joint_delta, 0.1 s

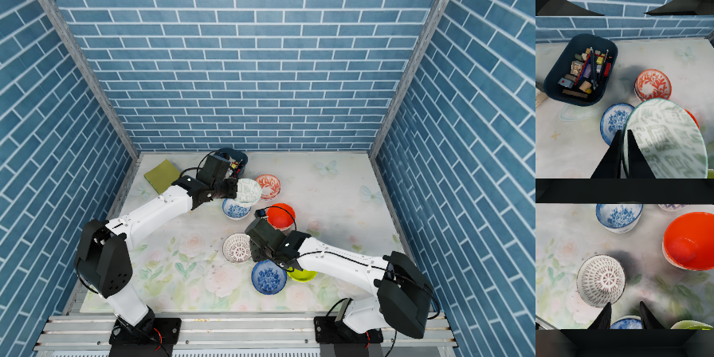R joints 56 79 52 -29 12 35, 227 -37 113, 47 32 -82, 34 -93 -16, 39. L joints -32 100 82 -30 -8 -22, 415 64 180, 64 -24 -73, -19 -97 16, 9. Camera -127 -58 883, 64 -1 -77, -1 -100 0

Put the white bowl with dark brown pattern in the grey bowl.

R500500500500500500501 L478593621497482467491
